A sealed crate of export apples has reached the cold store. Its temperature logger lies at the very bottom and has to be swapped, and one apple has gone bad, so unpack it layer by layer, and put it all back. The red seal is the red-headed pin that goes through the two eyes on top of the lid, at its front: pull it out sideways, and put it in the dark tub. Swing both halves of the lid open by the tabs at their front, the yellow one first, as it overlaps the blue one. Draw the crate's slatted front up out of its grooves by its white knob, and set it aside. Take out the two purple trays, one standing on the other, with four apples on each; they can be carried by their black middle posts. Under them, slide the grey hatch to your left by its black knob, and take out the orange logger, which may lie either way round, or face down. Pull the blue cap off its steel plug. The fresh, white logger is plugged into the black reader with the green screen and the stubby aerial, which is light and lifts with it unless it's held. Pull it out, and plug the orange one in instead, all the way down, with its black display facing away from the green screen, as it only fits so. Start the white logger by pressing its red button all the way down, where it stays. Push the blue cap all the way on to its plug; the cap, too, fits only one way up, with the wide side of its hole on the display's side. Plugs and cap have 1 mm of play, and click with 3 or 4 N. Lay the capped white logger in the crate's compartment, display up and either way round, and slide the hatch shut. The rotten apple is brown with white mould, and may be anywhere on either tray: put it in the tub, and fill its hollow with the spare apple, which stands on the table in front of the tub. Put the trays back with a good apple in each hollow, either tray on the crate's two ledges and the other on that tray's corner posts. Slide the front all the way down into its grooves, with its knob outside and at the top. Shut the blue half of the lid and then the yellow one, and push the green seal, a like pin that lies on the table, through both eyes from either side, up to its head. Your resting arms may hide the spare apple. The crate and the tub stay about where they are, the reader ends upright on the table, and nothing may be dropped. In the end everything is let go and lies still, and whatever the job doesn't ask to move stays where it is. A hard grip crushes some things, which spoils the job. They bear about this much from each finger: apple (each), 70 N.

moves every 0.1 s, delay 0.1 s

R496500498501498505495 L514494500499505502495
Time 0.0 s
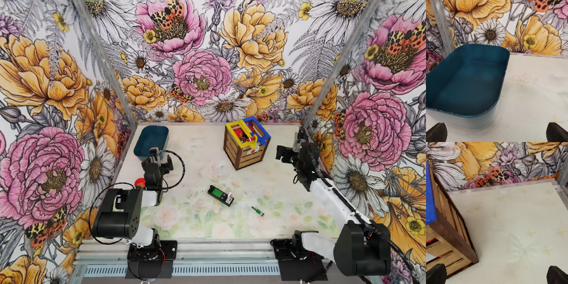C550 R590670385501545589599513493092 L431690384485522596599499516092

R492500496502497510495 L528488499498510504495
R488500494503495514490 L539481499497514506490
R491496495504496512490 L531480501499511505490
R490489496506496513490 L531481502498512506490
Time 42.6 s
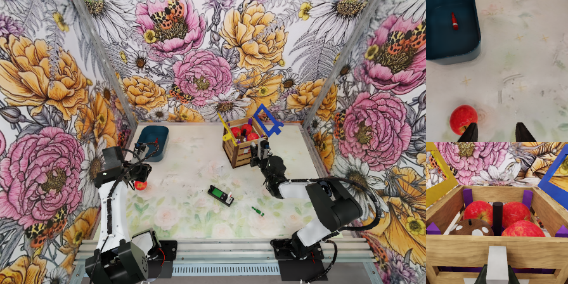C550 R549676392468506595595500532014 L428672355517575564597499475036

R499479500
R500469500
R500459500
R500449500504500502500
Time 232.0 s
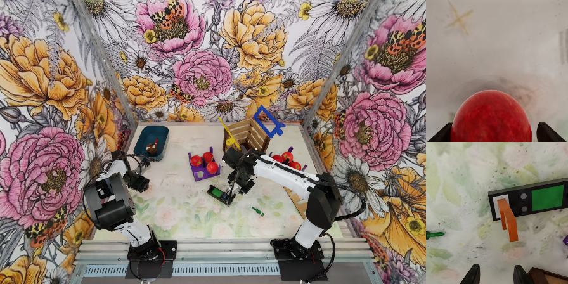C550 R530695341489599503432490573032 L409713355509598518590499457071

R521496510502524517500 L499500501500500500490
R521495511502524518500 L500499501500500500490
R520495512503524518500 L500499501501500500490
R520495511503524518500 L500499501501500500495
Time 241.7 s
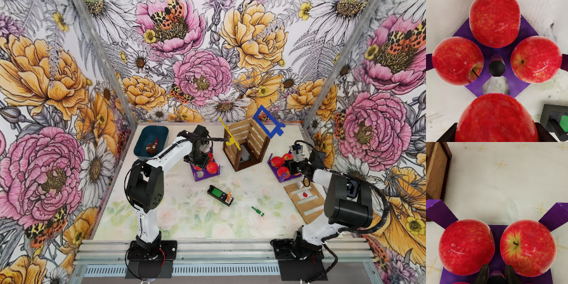C550 R600704388474563573595503531016 L483696376509598518590499457063

R499465510511499500500
R499465511512499500500
R499465511512499499500
R499465511512499499500
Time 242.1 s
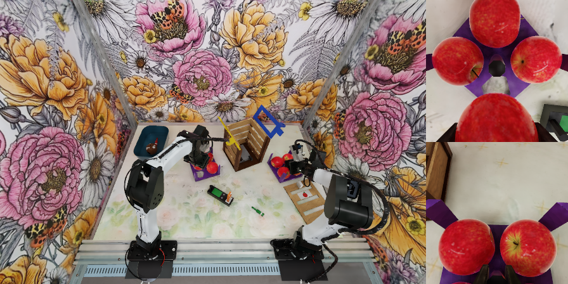C550 R600704387474564572595504531016 L483696376509598518590499457063

R499466512512499499500
R501469514512499499500
R501474513511498499500
R501480513510498499500
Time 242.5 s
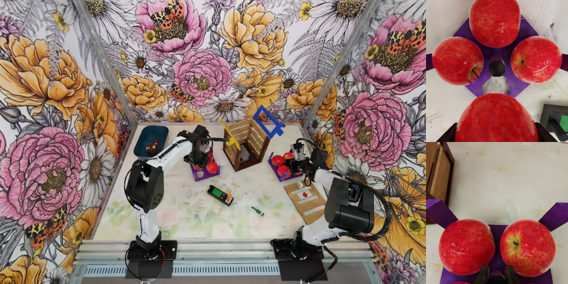C550 R600700388474562574595504530016 L483696376509598518590499457063

R499485511508498499500
R500488508506498499500
R500492506504499499500
R500495503503499499500
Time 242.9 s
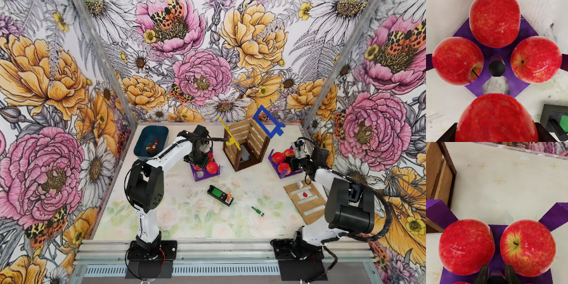C550 R600697390473558577595502531016 L483696376509598518590499457063

hold
hold
R500502499
R500502499
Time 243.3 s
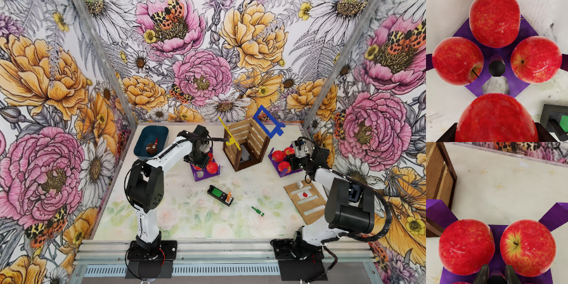C550 R600695391473556578595501532016 L483696376509598518590499457063

R500502499
R500502499 L500506500
R500502499 L500512500
R500502499 L500520500
R500502499 L500529499
R501502499 L499534498
R501502499 L500532500
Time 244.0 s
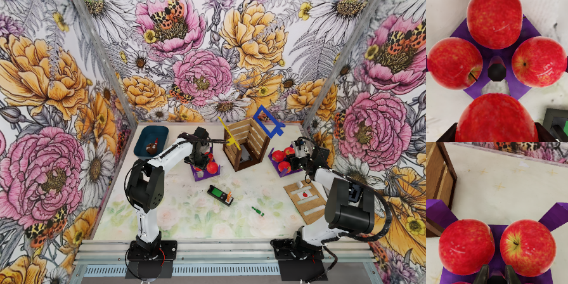C550 R600695391473556578595501532016 L483700376509598518590499457063

R500502499 L500527501
R500502499 L500519501
R500502499 L500516501
R500502499 L500516500
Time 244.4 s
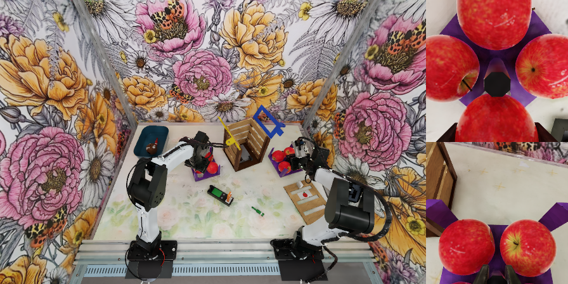C550 R600695391473556578595500532016 L483706376510598518590499457063

R500502499 L499518498
R500502499 L498520497
R500502499 L498520496
R500502499 L498519497
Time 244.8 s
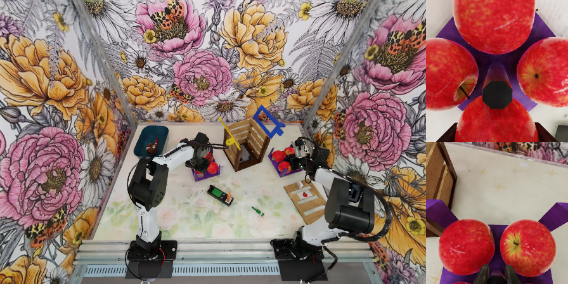C550 R600695391473556578595500532016 L483709377510598519590499457063

R500502499 L498516497
R500502499 L498513497
R500502499 L498510497
R500502499 L498510496
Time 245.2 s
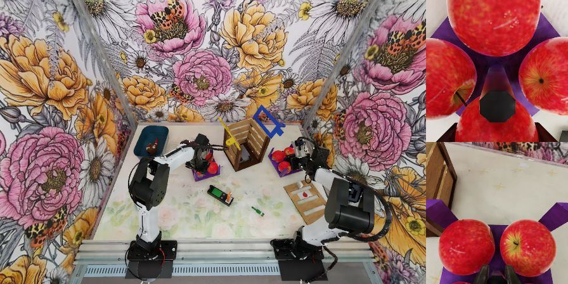C550 R600695391473556578595500532016 L483710377510598519590499457063

R500502499 L498510495
R500502499 L497510495
L498508496
L499505498
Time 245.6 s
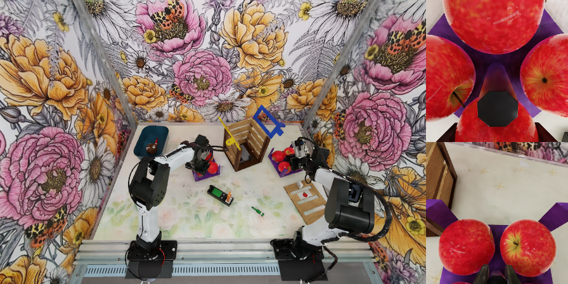C550 R600695391473556578595501532016 L483712376510598518590499457063

hold
hold
hold
hold
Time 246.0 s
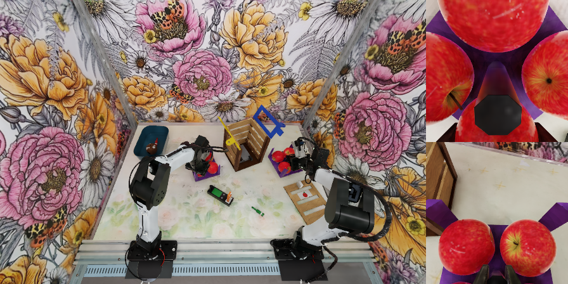C550 R600696391473557578595501532016 L483713376509598518590499457063

R502488492501501500500 L499500500500500500514
R504475483502501499500 L500500500500500500514
R506464476502502499500 L500500499500500500510
R505470481 L499500499
